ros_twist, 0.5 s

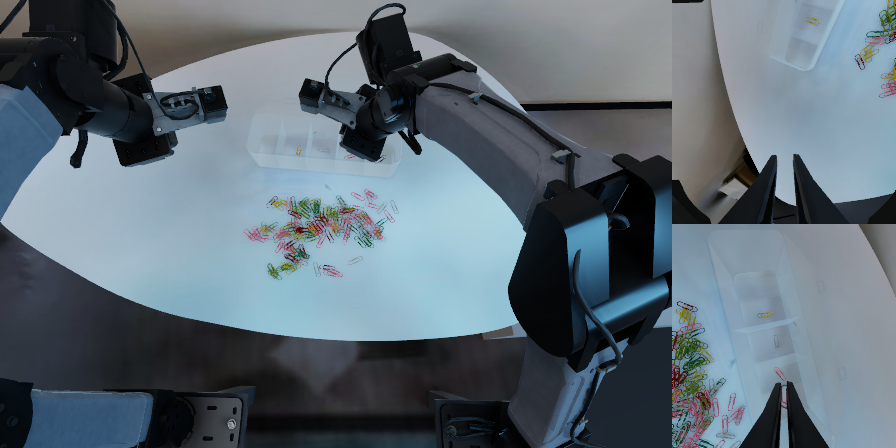R 459 -3 82, 32 39 -86, 93 -31 20, 7. L 398 264 168, 42 1 -91, -87 -29 -41, 19. Camera 94 3 612, 35 2 -94, 3 -100 -1

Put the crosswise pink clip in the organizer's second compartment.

right_twist: {linear: {x: -0.001, y: 0.001, z: -0.001}, angular: {x: 0.00, y: 0.00, z: 0.00}}
right_gripper: {position: 0.000}
left_twist: {linear: {x: 0.000, y: 0.000, z: 0.000}, angular: {x: 0.00, y: 0.00, z: 0.00}}
left_gripper: {position: 0.020}
